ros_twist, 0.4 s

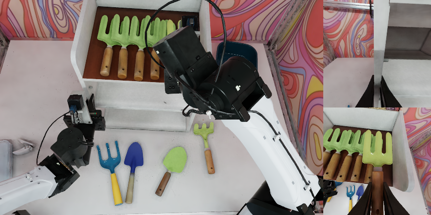R 331 -111 388, 73 0 -69, 3 -100 4, 23. L 350 140 209, 100 -5 -5, -5 -100 0, 12. Camera -18 -29 867, 46 -5 -89, -2 -100 5

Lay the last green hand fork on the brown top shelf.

right_twist: {linear: {x: 0.071, y: -0.014, z: -0.048}, angular: {x: 0.00, y: 0.04, z: -0.11}}
right_gripper: {position: 0.021}
left_twist: {linear: {x: 0.000, y: 0.000, z: 0.000}, angular: {x: 0.00, y: 0.00, z: 0.00}}
left_gripper: {position: 0.008}
